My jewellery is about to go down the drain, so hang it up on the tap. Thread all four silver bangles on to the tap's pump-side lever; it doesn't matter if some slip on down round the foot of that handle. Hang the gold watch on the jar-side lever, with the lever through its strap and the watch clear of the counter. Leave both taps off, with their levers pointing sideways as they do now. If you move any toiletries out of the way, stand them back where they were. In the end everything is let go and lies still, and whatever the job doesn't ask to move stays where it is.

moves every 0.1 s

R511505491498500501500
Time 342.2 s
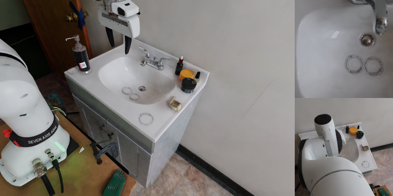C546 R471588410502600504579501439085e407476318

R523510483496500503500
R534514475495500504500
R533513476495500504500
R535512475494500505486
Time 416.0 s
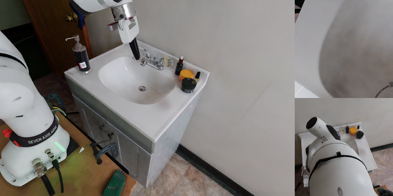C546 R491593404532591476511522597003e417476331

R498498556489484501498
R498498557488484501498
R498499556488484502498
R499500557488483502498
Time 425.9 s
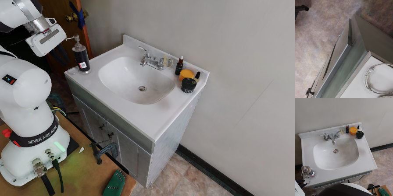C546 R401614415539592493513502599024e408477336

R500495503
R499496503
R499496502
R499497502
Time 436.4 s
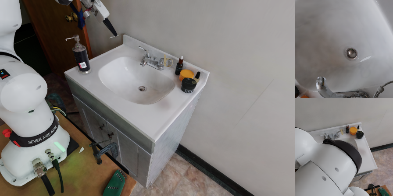C546 R461592457560578481466547582004e428489362

R531494507491493499497
R532496508491492499497
R534497509490492499497
R539497510489491498497
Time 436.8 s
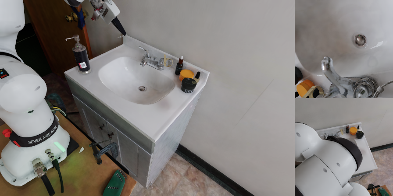C546 R473591459563575479461553575004e431491364

R531498509491493498497
R532502510490492499497
R533506511489491498497
R532506511489491498497
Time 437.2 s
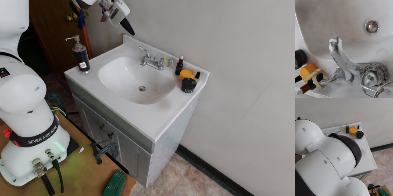C546 R484592461567571478457560568004e435494368

R531513511489492499497
R526518511489492499497
R519517510491494499497
R513518506493495500497
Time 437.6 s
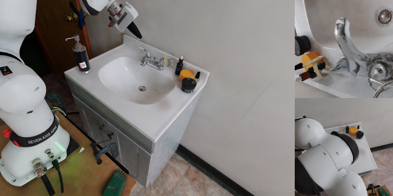C546 R494598463569568477455566559004e438499372

R507516503495497500497
R504513501497498500497
R502511500498498501497
R501508501
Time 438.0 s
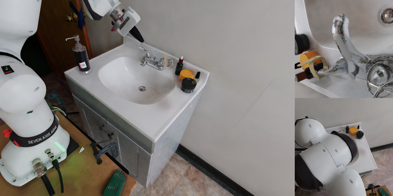C546 R496602462570567475454568557004e440501374

R501507501
R501506501
R501506500
R501506499
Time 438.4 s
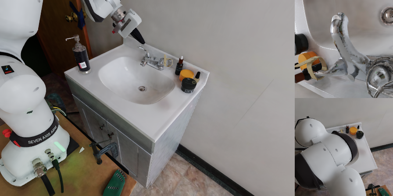C546 R498605462570567475454569557004e441502375

R500505499
R498503500
R496501500
R495500501500498500514
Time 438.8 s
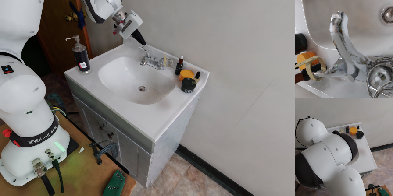C546 R499606461569567475454569556004e441503375

R495500501500498500511
R494500501500498500507
R494500500
R495499500
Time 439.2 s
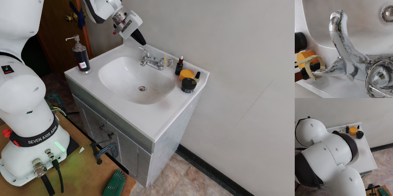C546 R499606462570567476454569556014e441503375

R495499499
R496499498
R497499497
R498498497
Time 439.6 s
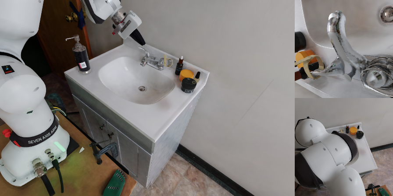C546 R498606462570567476453569555014e441503375

R500498497
R500498498
R501498498
R501498499
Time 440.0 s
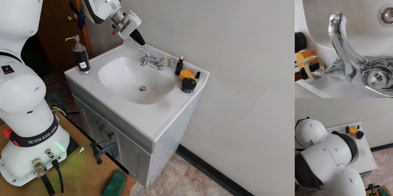C546 R497606462570567476453569555014e441502374

hold
hold
hold
hold
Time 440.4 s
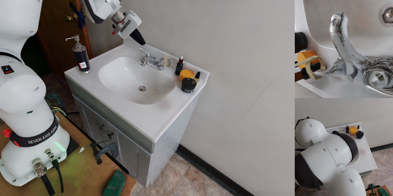C546 R498606461570567476453569555014e440502374

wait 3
R499486501502501502500
R499471500504501503500
R494465497510502508540
R490466493515503512540
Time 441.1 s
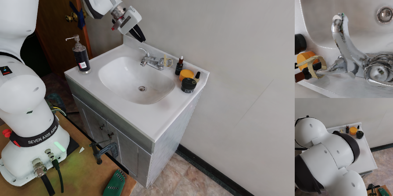C546 R496600463567572479452563561038e439498371

R485471487518503515540
R482476483519503516537
R485485483513502511525
R489492486506500506510
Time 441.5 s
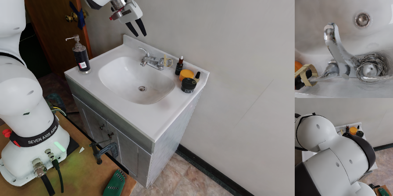C546 R493593461556583490448544573084e437490361

R492499490501499503500
R493504496
R496505499
R498503500
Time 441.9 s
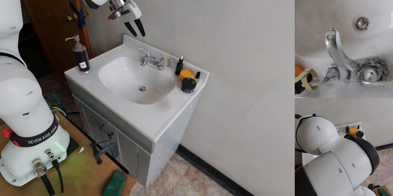C546 R492592458554584491447542574084e436488358

R499502500
hold
hold
hold
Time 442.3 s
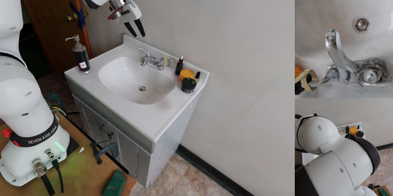C546 R491592458554584491446542573084e436488358

hold
hold
R502505499501498507473
R503509497501497513473
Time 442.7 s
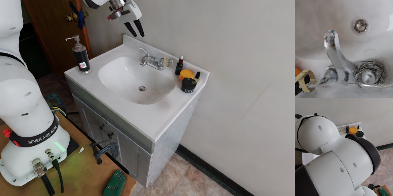C546 R491593458551586492444540573066e437488357

R506513494501495518485
R508513491501495520500
R506514491501494521500
R504514491501494521500
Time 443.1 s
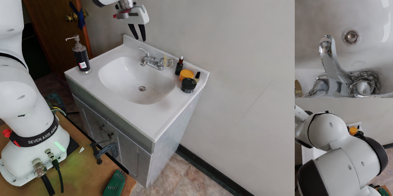C546 R493597456532595495434526570058e441488355

R502514493501494520500
R501514495502494518500
R500514498502495515500
R500513499502495514500
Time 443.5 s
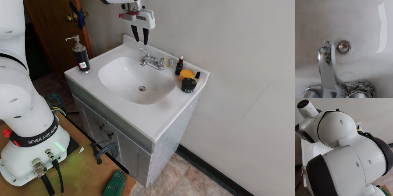C546 R494600453514599498427512567058e444489353

R500512500501495513500
R501512500501495513500
R501510501501496511500
R501507503501498508500
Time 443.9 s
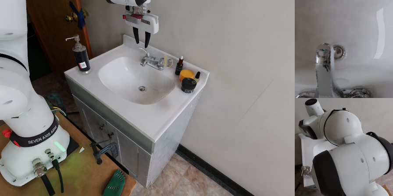C546 R495602452503600501423502564058e447490352

R500505504500499505500
R498503504499499503500
R497502504
R498501504
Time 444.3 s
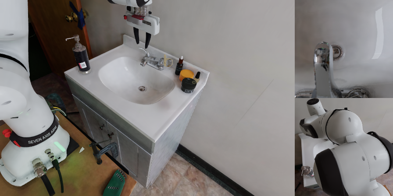C546 R495603452501600501423500563058e448490352

R499501502
hold
hold
hold
